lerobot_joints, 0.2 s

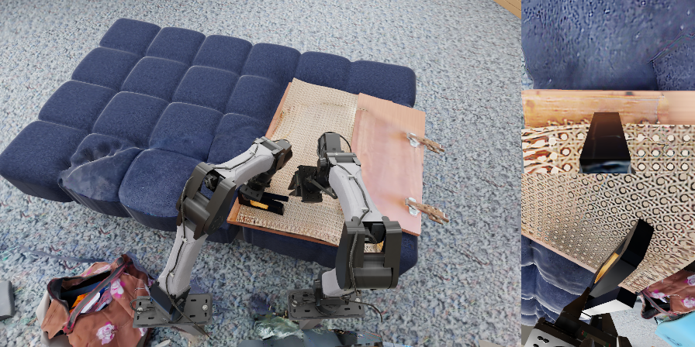R joints -2 83 61 -54 -27 85, 292 -136 146, 22 46 -86, -96 -4 -27, 15. L joints -40 127 102 -73 -16 -109, 334 -1 60, 6 31 -95, 93 -36 -6, 22. Camera -156 -9 963, 53 -4 -85, -4 -100 1
{"right_j1.pos": -1.9, "right_j2.pos": 82.6, "right_j3.pos": 61.2, "right_j4.pos": -54.3, "right_j5.pos": -27.5, "right_j6.pos": 85.4, "right_grip.pos": 16, "left_j1.pos": -39.5, "left_j2.pos": 127.3, "left_j3.pos": 102.2, "left_j4.pos": -73.1, "left_j5.pos": -15.6, "left_j6.pos": -109.1, "left_grip.pos": 24}

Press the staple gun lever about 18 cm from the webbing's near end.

{"right_j1.pos": -3.5, "right_j2.pos": 83.2, "right_j3.pos": 67.8, "right_j4.pos": -56.6, "right_j5.pos": -25.0, "right_j6.pos": 82.7, "right_grip.pos": 17, "left_j1.pos": -39.5, "left_j2.pos": 129.8, "left_j3.pos": 108.6, "left_j4.pos": -75.4, "left_j5.pos": -15.4, "left_j6.pos": -108.5, "left_grip.pos": 0}
